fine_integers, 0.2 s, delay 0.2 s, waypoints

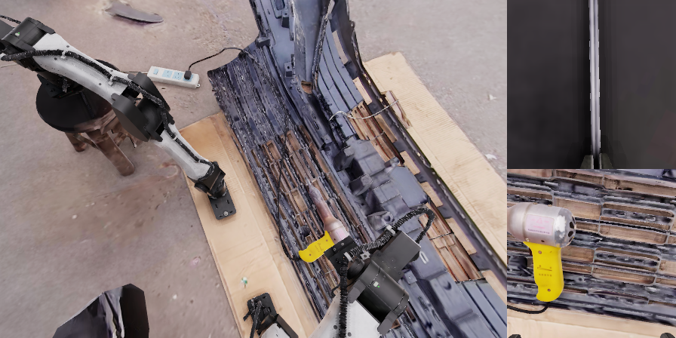R 226 -143 228, 26 5 -96, 16 -99 -1, 84. L -261 570 272, -6 39 -92, 98 19 1, 4. Camera 7 -81 888, 15 35 -92, 92 -38 0
22642,-14321,22842,-30762,-2388,-4138,8438,-26058,57035,27227,-17864,-21712,-3829,403

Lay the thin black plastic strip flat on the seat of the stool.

21824,-11775,19908,-30883,-1530,-4704,8366,-26418,57212,27274,-17719,-21459,-3789,0
